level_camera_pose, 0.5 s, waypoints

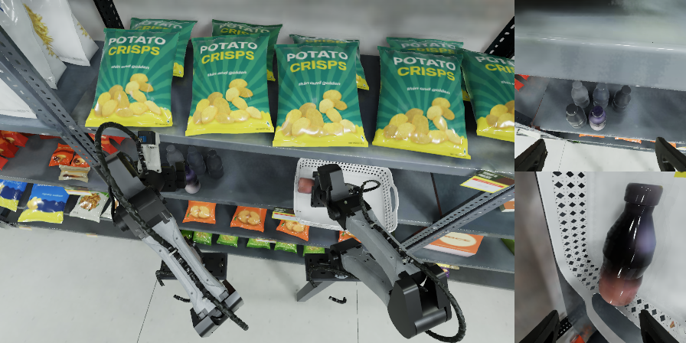R 202 821 431, -8 72 68, -2 69 -73, 71. L -236 606 376, 3 55 84, 100 -2 -2, 93. Camera 928, 0 86 50, 100 0 0
R550705358492572568498569427071 L441652344503555584600498498093

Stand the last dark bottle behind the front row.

R553720364487591540486538409071 L441651344503555584600498498093
